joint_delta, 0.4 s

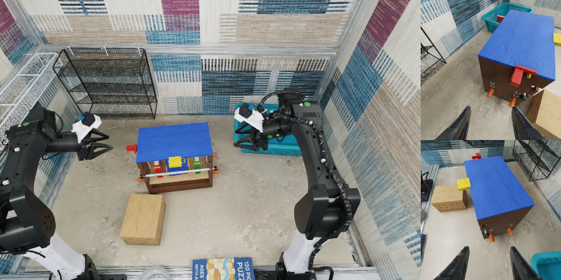R joints 1 100 108 -79 -56 -69, 360 -160 298, 17 83 -54, 98 -20 0, 49. L joints 18 98 92 -67 59 70, 386 275 253, 41 -76 -51, -88 -47 0, 49. Camera -115 -61 876, 63 -1 -78, -2 -100 0

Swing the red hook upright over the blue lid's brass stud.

done
